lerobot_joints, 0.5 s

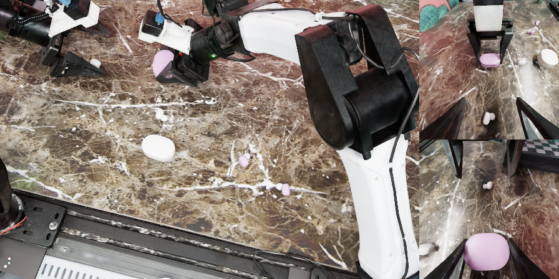R joints 40 133 93 -18 -40 -48, 339 122 27, -10 75 -65, 99 15 3, 59. L joints 14 104 57 -43 54 94, 316 238 65, 17 -80 -58, -98 -18 -5, 83. Camera -94 -70 700, 40 10 -91, 23 -97 0
{"right_j1.pos": 39.6, "right_j2.pos": 132.6, "right_j3.pos": 92.6, "right_j4.pos": -17.7, "right_j5.pos": -40.3, "right_j6.pos": -47.8, "right_grip.pos": 63, "left_j1.pos": 14.3, "left_j2.pos": 104.2, "left_j3.pos": 56.8, "left_j4.pos": -42.7, "left_j5.pos": 53.9, "left_j6.pos": 93.6, "left_grip.pos": 89}

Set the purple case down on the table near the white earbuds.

{"right_j1.pos": 39.9, "right_j2.pos": 132.7, "right_j3.pos": 91.6, "right_j4.pos": -18.4, "right_j5.pos": -41.4, "right_j6.pos": -47.5, "right_grip.pos": 56, "left_j1.pos": 13.9, "left_j2.pos": 104.7, "left_j3.pos": 56.4, "left_j4.pos": -44.9, "left_j5.pos": 56.7, "left_j6.pos": 93.3, "left_grip.pos": 88}
